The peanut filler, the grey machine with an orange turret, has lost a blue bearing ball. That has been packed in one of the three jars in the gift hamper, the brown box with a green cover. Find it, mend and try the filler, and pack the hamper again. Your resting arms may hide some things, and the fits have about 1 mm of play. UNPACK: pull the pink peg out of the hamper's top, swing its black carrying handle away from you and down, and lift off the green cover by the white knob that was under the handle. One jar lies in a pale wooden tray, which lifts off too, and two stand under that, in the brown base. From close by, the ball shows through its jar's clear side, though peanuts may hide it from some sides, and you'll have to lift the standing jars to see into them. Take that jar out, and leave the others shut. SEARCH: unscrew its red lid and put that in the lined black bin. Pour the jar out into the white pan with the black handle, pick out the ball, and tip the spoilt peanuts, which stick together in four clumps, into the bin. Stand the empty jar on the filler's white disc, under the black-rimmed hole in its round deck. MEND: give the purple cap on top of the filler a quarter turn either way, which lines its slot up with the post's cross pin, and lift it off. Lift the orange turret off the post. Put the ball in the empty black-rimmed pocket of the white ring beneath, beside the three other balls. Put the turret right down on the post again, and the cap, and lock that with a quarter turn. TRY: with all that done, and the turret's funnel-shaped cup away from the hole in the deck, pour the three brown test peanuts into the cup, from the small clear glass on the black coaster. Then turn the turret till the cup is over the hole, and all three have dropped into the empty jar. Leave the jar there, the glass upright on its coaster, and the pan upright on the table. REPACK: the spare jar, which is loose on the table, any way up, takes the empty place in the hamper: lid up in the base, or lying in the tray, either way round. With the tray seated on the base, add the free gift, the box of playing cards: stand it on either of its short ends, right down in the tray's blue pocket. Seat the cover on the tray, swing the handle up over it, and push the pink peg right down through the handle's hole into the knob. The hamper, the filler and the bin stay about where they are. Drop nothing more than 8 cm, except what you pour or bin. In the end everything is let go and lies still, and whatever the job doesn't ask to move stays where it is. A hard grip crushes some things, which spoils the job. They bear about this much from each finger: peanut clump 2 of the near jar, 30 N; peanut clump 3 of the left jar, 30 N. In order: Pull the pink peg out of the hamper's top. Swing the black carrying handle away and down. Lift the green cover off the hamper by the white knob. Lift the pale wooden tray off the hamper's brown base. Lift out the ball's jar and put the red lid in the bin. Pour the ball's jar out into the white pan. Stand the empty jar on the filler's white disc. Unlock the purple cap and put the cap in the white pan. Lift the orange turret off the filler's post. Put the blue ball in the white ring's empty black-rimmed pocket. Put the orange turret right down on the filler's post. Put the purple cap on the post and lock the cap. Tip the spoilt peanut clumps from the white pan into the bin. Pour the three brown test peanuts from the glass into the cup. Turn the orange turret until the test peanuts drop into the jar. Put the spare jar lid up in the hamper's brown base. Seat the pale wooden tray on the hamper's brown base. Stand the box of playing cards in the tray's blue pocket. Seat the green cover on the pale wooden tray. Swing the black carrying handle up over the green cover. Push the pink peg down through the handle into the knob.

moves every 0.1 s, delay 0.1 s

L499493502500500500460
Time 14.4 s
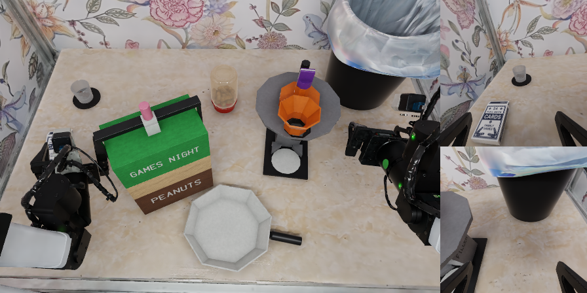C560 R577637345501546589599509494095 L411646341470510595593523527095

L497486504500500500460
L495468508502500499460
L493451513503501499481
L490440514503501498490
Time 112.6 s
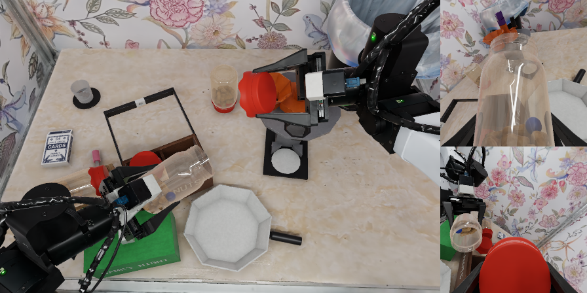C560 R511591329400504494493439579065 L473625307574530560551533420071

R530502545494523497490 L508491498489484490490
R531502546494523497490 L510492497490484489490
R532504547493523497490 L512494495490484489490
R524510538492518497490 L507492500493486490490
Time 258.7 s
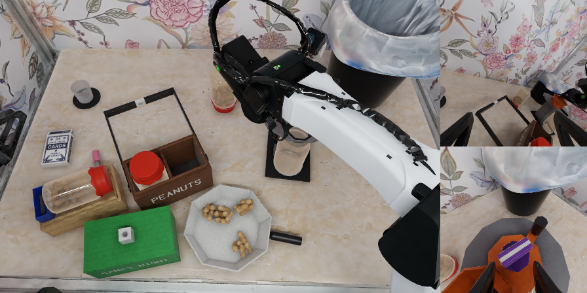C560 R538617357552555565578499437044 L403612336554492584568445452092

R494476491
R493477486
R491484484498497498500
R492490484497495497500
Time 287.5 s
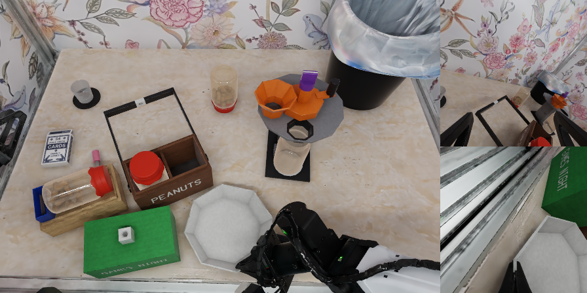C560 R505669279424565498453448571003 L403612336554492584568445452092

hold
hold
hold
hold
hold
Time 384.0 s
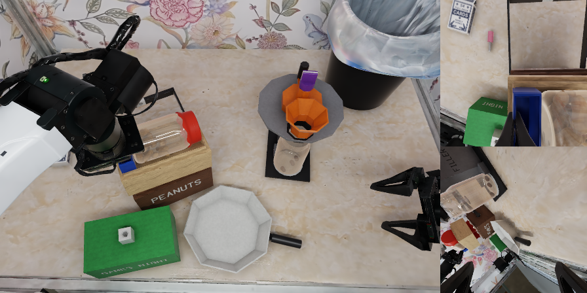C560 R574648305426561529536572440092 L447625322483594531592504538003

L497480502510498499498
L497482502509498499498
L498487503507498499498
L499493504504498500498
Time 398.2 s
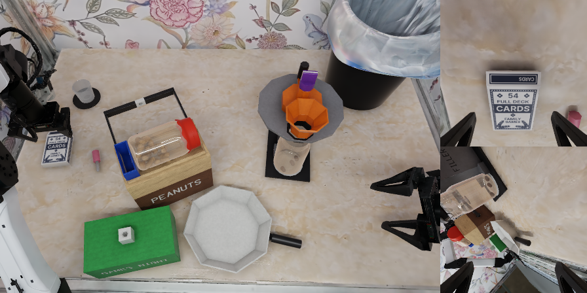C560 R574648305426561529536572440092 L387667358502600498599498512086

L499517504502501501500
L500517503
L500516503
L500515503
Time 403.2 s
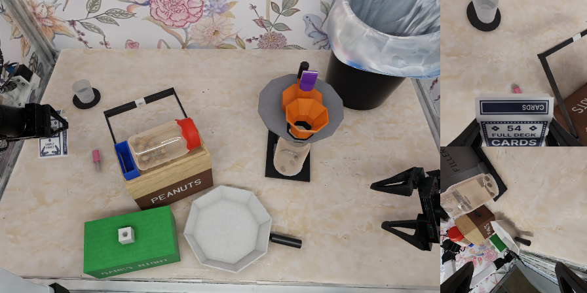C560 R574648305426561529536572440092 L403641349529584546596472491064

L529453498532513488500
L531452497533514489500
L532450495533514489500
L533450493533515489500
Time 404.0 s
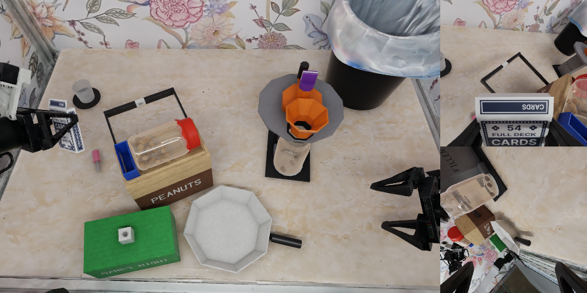C560 R574648305426561529536572440092 L420623342557547567582463456064

L542448481531519491500
L545449478531520492500
L544450477530521494500
L543454475529520495500
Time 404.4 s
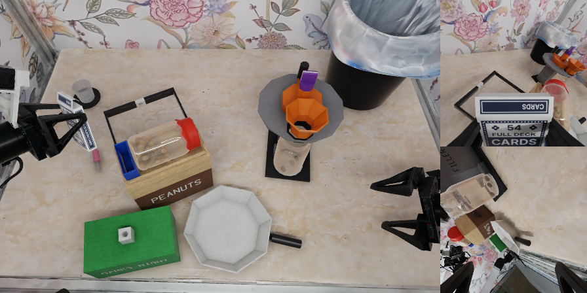C560 R574648305426561529536572440092 L432611337572523566569469435064

L531462480524516497500
L530466478523516499500
L532468476523518500500
L532476475523518501500
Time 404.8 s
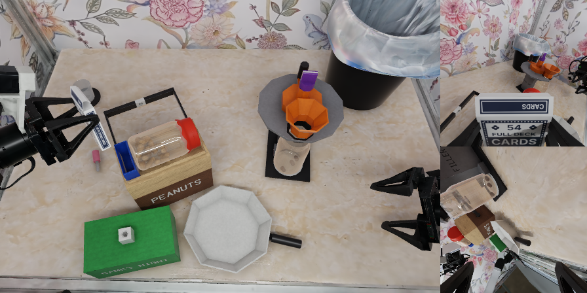C560 R574648305426561529536572440092 L441605333581510558559478423064

L531481474522518502500
L522490478520514503500
L516496482518512503500
L510502485514508503500
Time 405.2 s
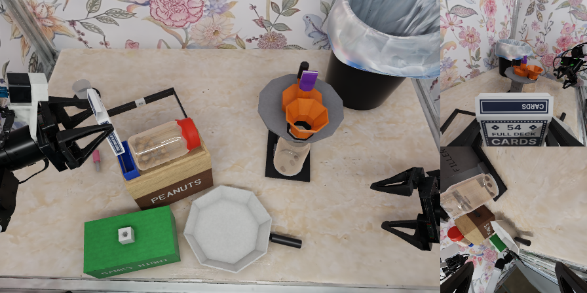C560 R574648305426561529536572440092 L449602328589503546546489412064

L507505489512506502500
L504506491509504502500
L503507493508503502500
L503505493507503502500
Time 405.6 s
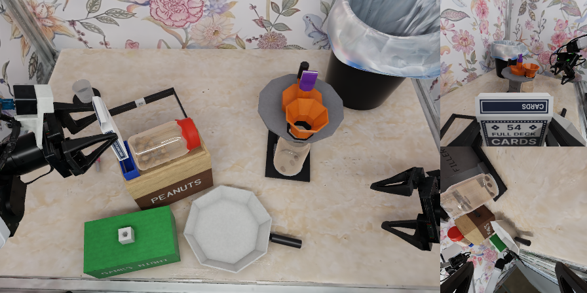C560 R574648305426561529536572440092 L450605327590501543543494410064

L503506494507502501500
L503506494506502501500
L503505494506502501500
L502503494506502501500
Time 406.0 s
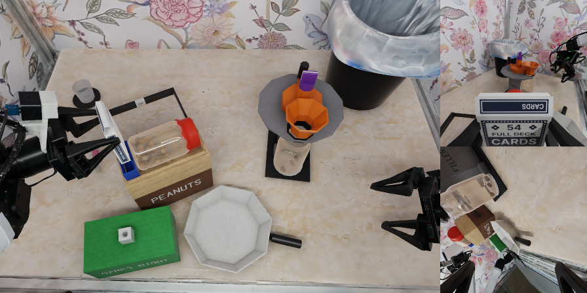C560 R574648305426561529536572440092 L450608326591501542542495409064

L502501494506502501500
L502500493505502501500
L503498493505502501500
L503498493504502501500
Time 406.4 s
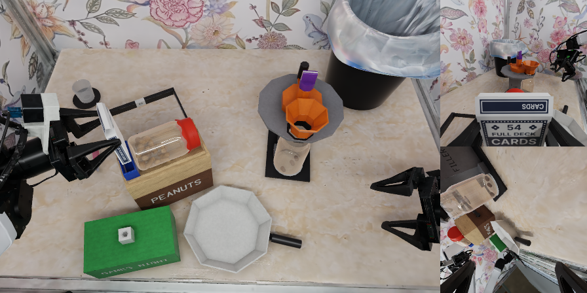C560 R574648305426561529536572440092 L450609327591500542542496409064

L502498493504502501500
L502498493504501501500
L502498494504501501500
L502497495504501501500
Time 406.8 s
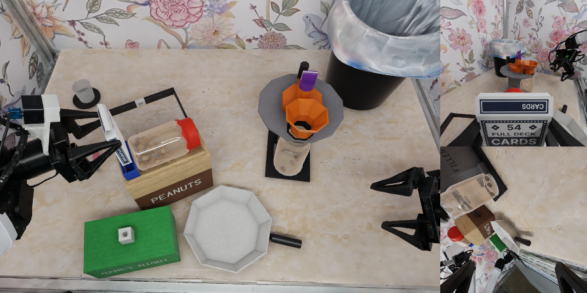C560 R574648305426561529536572440092 L450609326591500541541496409064

L501496497504501501500
L500498499
hold
hold
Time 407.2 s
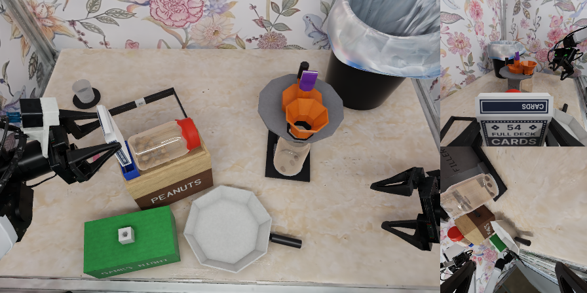C560 R574648305426561529536572440092 L451608325592499540540501408064

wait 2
L500502500
L500503500
L500505501498499500500
L500506501
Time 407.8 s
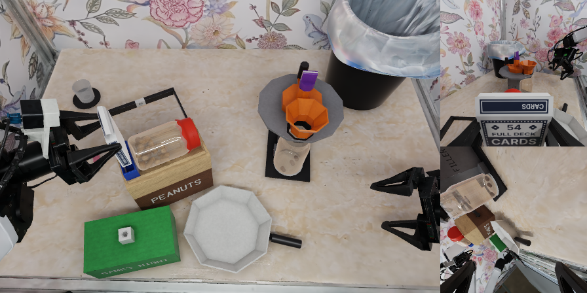C560 R574648305426561529536572440092 L451609325592499540540500408064

L500508501
L500510501
L500510502
L500508503
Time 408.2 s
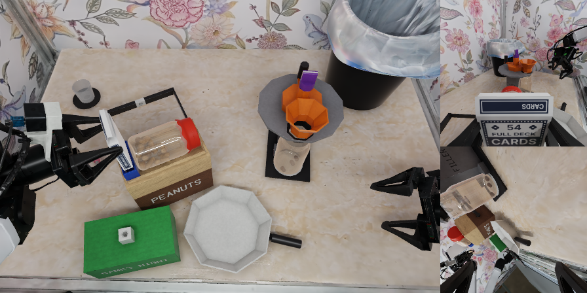C560 R574648305426561529536572440092 L451611324592500540540498408064

L500509503
L499510503
L499514503
L499516504
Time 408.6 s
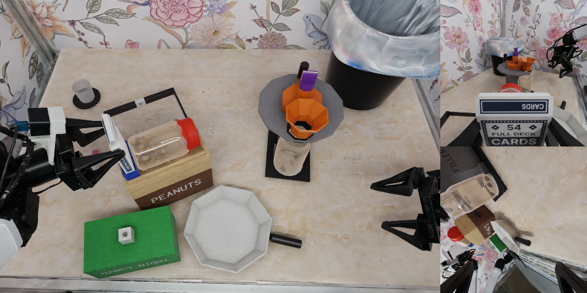C560 R574648305426561529536572440092 L451613324592500540540499408064

L499520504
L498525505498498500500
L498528506495497500500
L497531507493497500500
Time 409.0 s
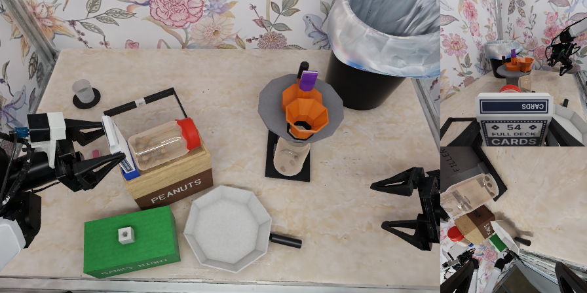C560 R574648305426561529536572440092 L452612323593498538538508408064

L497533508492497499500
L497535508491497499500
L497538508490496499500
L497540508488496498500
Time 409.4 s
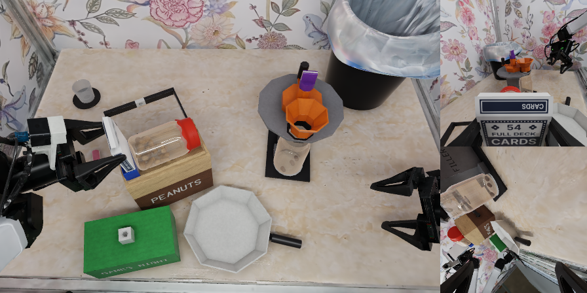C560 R574648305426561529536572440092 L452612322593497536536513408064

L497543508486496498500
L496543509485496497500
L496543510483495497500
L496543510482495497500
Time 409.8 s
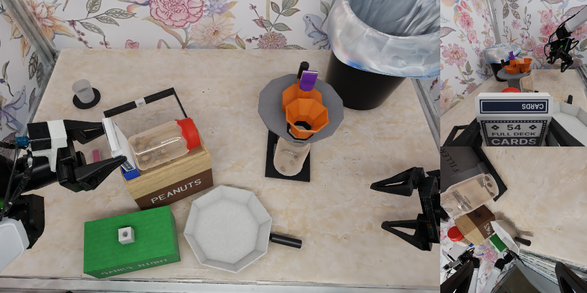C560 R574648305426561529536572440092 L453612322593496535535518408064

L496544510481495496500
L496544510481495496500
L496544510481495496500
L495544511480495496500
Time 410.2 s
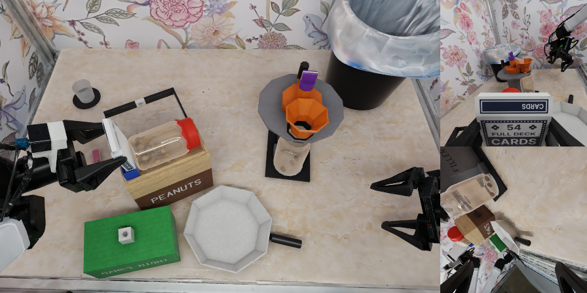C560 R574648305426561529536572440092 L453612321593496535535520409064

L495544511479495496500
L495544511479495496500
L495544511479495496500
L495544511479495496500
L495544511479495496500
L495544511479495496500
L495544511479495496500
L495544511479495496500
L500500500500500500500
hold
L500502501
L499504502
L499504502
L499504502
L499504502
L499504502
L499504502
L499503503496499499500
L499502504495499499500
L497500506491498498500
L496498508488497498500
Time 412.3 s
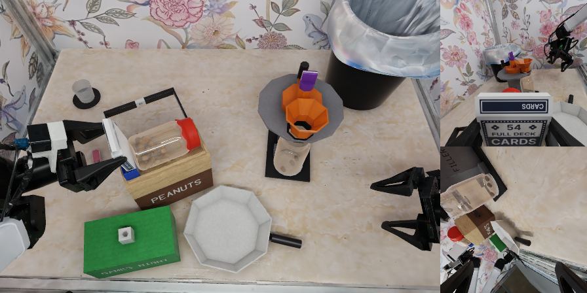C560 R574648305426561529536572440092 L453612322593496535535519408064

L496498509486496497500
L495498509485496497500
L495498507488496498500
L496497506491497499500
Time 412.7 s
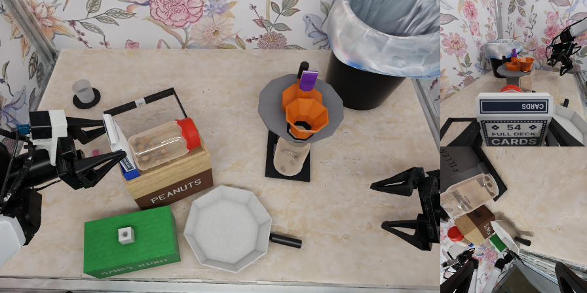C560 R574648305426561529536572440092 L452613324593499538538504408064

L497496503495498500500
L497496502497498500500
L497496502
L497496502
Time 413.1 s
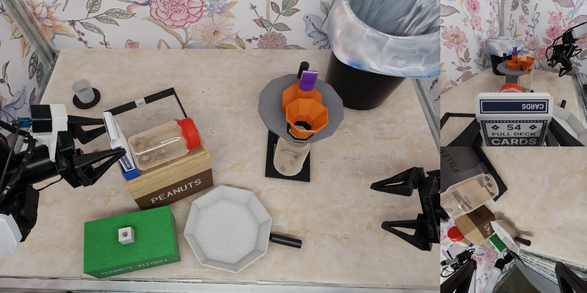C560 R574648305426561529536572440092 L452613325592501538538499408064

L497496502
L497496501
L498496501
L499496501
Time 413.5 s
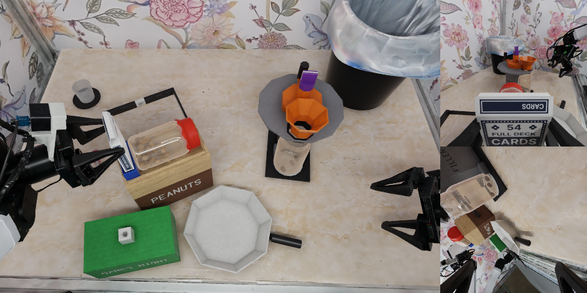C560 R574648305426561529536572440092 L451614325592502540540495409064

L501494500503500501500
L501493499505500501500
L501492499505501501500
L501493499505501501500
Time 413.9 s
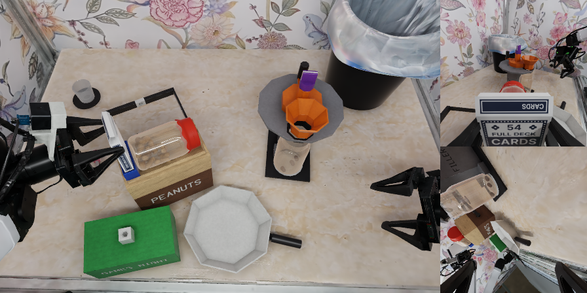C560 R574648305426561529536572440092 L451614326591502541541494409064

L501495500503501501500
L501496499
L501497499
hold
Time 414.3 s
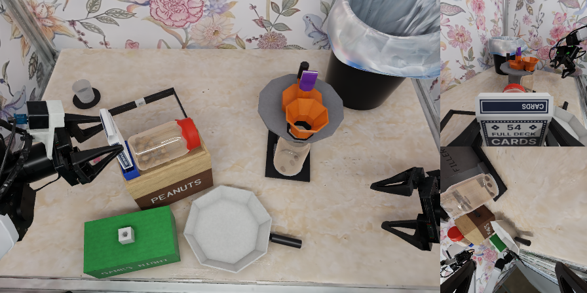C560 R574648305426561529536572440092 L450612326591502541541497409064

L501501499
L501502499
L501502499
hold
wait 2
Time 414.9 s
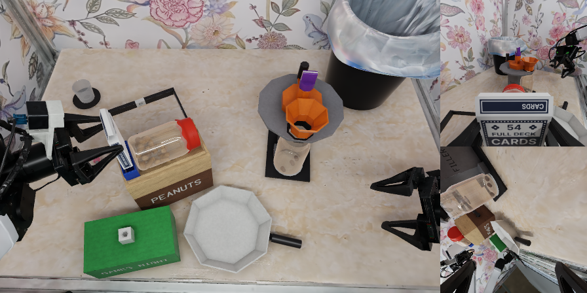C560 R574648305426561529536572440092 L451612326591502541541498409064

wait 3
L500501500
L501503500
L501505500
L500508500
L500510500
L500512500
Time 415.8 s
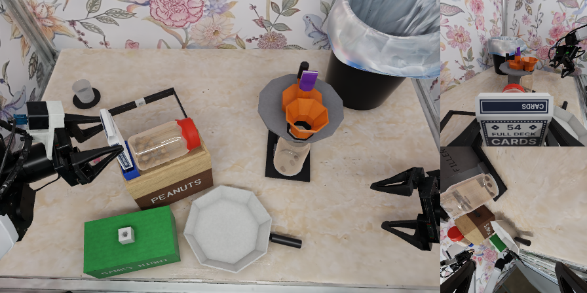C560 R574648305426561529536572440092 L451612325591502541541498409064

L500515500
L500515500
L500513500
L500511500
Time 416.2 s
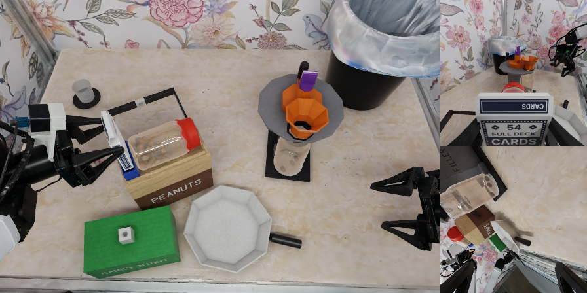C560 R574648305426561529536572440092 L451613325591501541541499409064

L499511500
L500511500
L500511500
L500510501
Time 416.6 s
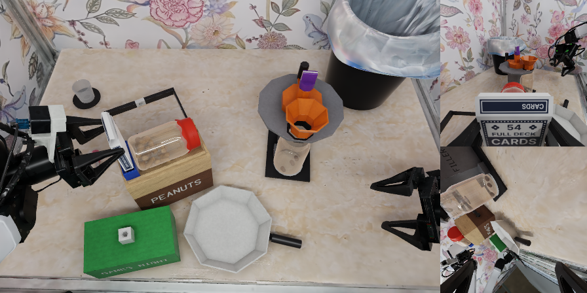C560 R574648305426561529536572440092 L451614325592501540540500408064

L499507502
L499501501
hold
hold
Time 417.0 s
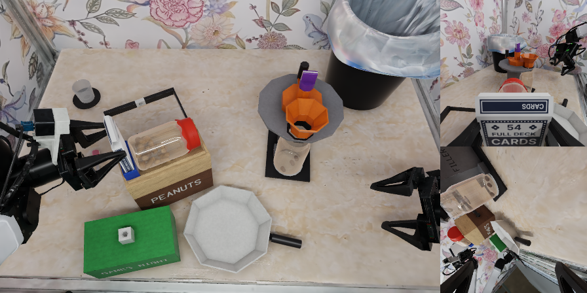C560 R574648305426561529536572440092 L451616325591502541541497409064

hold
L500500500
L500502500
L500506499
L500510500
L500514500
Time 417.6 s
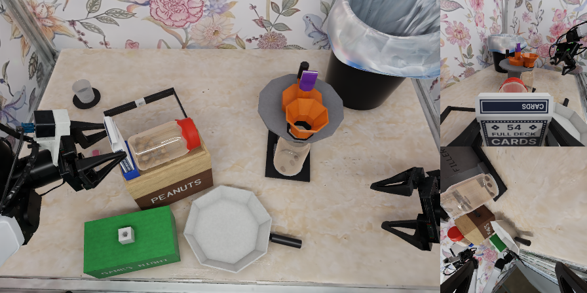C560 R574648305426561529536572440092 L451617325591502541541498409064

L500514501
L500511501
L500508501
L500508501
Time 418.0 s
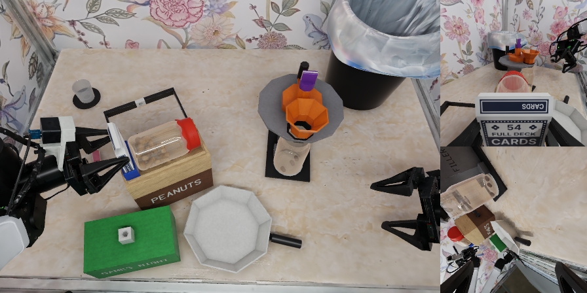C560 R574648305426561529536572440092 L451621325591502541541496409064

L500509501
L500508501
L500507501
L500505500
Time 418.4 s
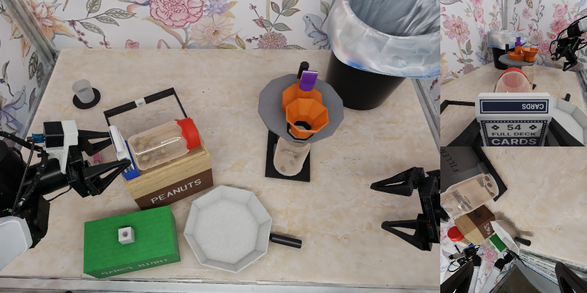C560 R574648305426561529536572440092 L451624325591502541541498409064

L500504500
L500504500
L500504501
L500504501
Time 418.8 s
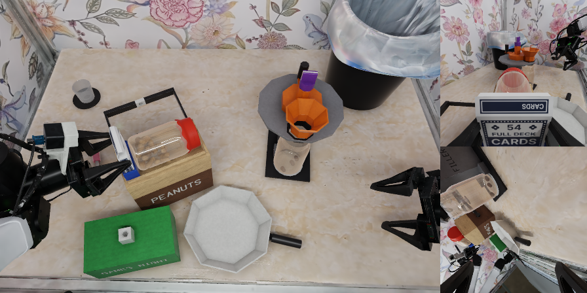C560 R574648305426561529536572440092 L451624325591501541541499409064

L500504501
L500504500
L499503500
L499503501
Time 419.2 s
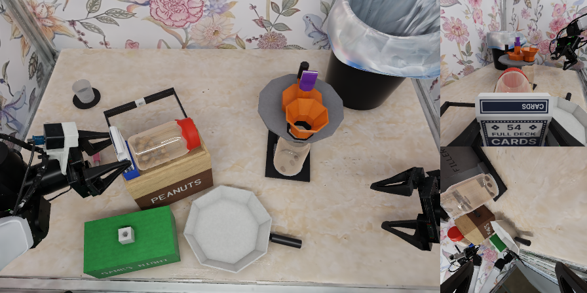C560 R574648305426561529536572440092 L451624325592501540540500408064

L500503500
L500503500
L500503500
L500503500
L500503500
L500503500
L500503500498500499517
L500503500498500499517
L500501500500500500511
L500493500504500501500
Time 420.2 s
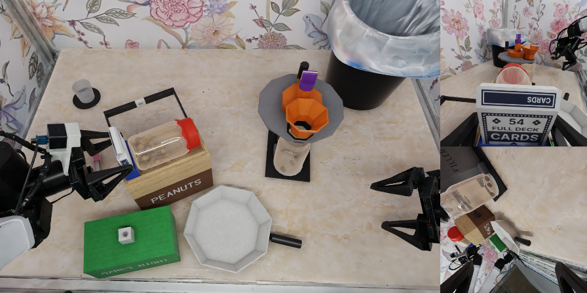C560 R574648305426561529536572440092 L451627325591502541541494409080

L500491500506500501500
L500491500506500501500
L500491500506500501500
L500494499504500501500
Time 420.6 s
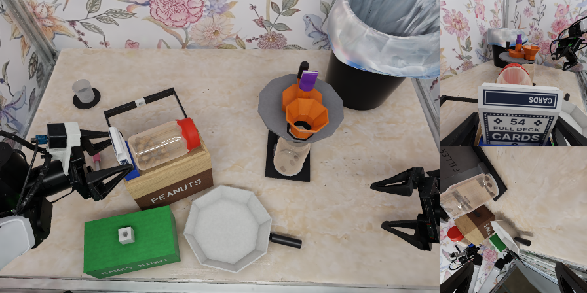C560 R574648305426561529536572440092 L451626325591502541541495409080

L494493496502500503500
L487493493500500505500
L479491489497501507500
L473494485494502508500
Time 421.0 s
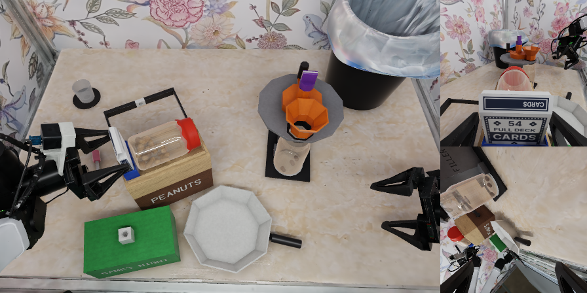C560 R574648305426561529536572440092 L447621325590504543543503410080

L479504479489503506500
L480509474487503506500
L485513469486501510500
L492515462486502513500
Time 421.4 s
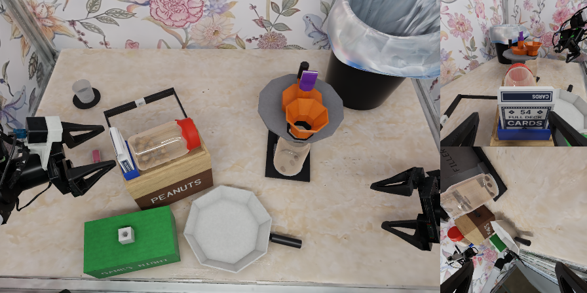C560 R574648305426561529536572440092 L443622325590510542542503409080

L502521453485504517500
L510528448484506521500
L513535446483510522494
L512537448485512522494
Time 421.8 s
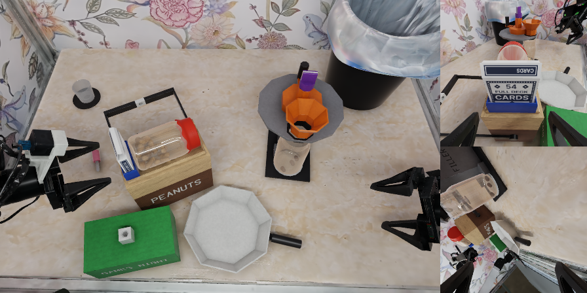C560 R574648305426561529536572440092 L441628316586533540541503409077

L506536449485513521488
L502533450485512519488
L501524457487510514488
L502520460488509511490
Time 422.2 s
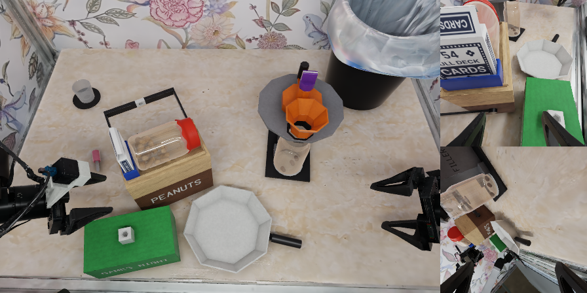C560 R574648305426561529536572440092 L442636306580553529531504405063

L503516464489508509494
L504514467489507507500
L504511470490506505500
L505509473490504503500
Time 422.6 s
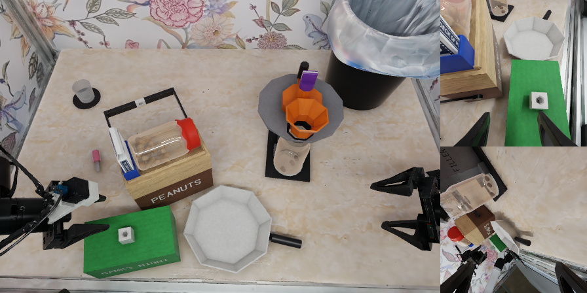C560 R574648305426561529536572440092 L441641299573564522525504403055

L505507477491504501500
L507506479492503500500
L507506480492503500500
L508507480492503500500
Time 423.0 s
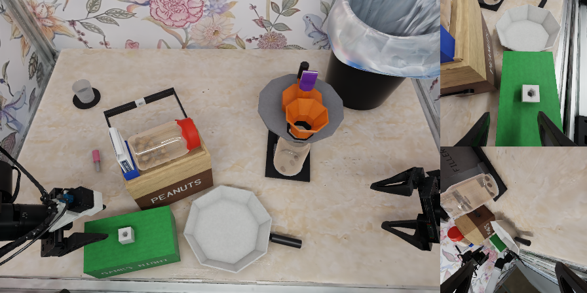C560 R574648305426561529536572440092 L440643296570569518522504403055

L508506481492503500500
L507505483491502499500
L506503486492500498500
L506501488492499497500
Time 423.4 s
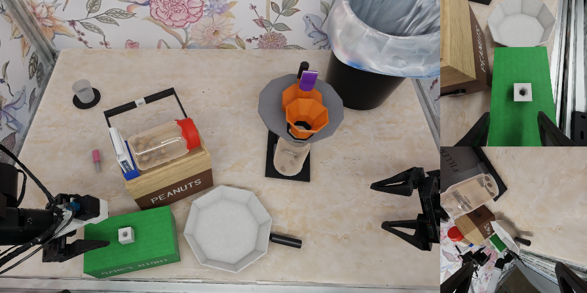C560 R574648305426561529536572440092 L441645293567572516519504402055

L506501488493499496500
L506500489493500496500
L506500489493500496500
L506500491494500496500
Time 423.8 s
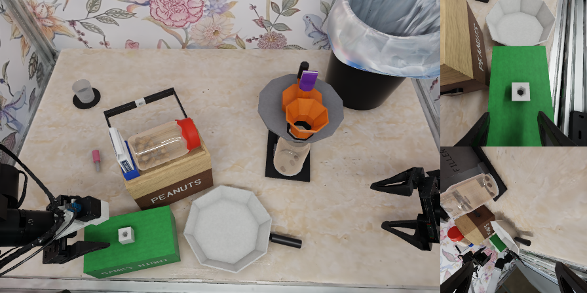C560 R574648305426561529536572440092 L441645293567573515519502402055

L504500492495500497500
L503500495496500497500
L502499498
L502499500
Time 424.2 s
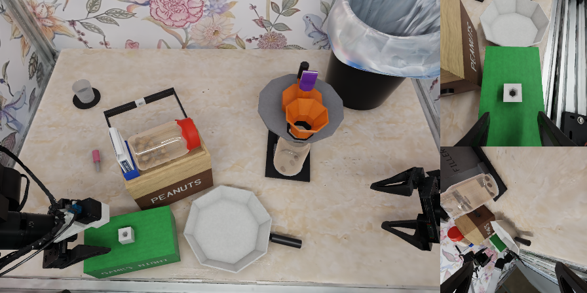C560 R574648305426561529536572440092 L442646290569572511519496402055

L501498501
L501498502
L501498502
L501499501
